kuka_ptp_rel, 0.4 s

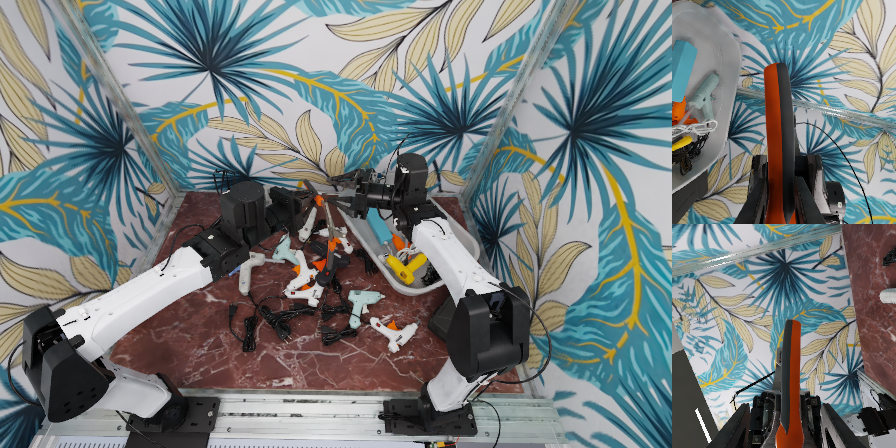R joints 13 97 84 3 -63 94, 413 -59 355, 23 97 -9, -26 -2 -97, 49. L joints -38 88 77 0 2 -100, 391 -12 354, 75 -63 -20, 26 1 97, 18. Camera -65 -66 832, 62 -1 -78, 1 -100 1

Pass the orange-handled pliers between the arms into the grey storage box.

R: PTP_REL {A1 0.67, A2 -0.18, A3 -0.48, A4 0.78, A5 1.26, A6 0.51}
R: GRIP(50.1)
L: PTP_REL {A1 -0.15, A2 -0.02, A3 0.01, A4 -0.02, A5 -0.16, A6 -0.03}
L: GRIP(0.0)
